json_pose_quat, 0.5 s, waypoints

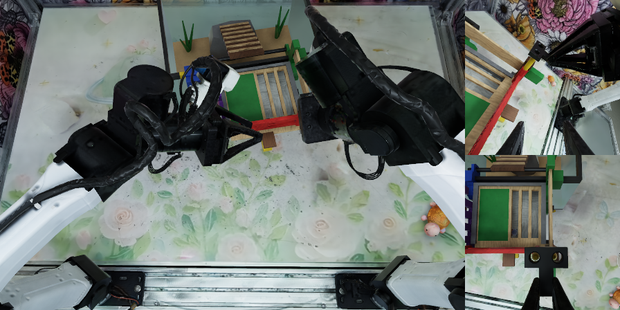R 271 -127 305, 50 9 -86, 18 -98 1, 14. L 240 -13 297, 17 -92 -36, -74 -36 57, 41. Camera -1 3 844, 34 2 -94, 1 -100 -2
{"right": {"position": [0.271, -0.127, 0.305], "rotation": [0.021, -0.962, -0.087, -0.260], "gripper": 0.014}, "left": {"position": [0.240, -0.013, 0.297], "rotation": [0.483, 0.768, -0.296, 0.298], "gripper": 0.041}}

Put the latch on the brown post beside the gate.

{"right": {"position": [0.269, -0.128, 0.305], "rotation": [0.023, -0.961, -0.085, -0.261], "gripper": 0.000}}
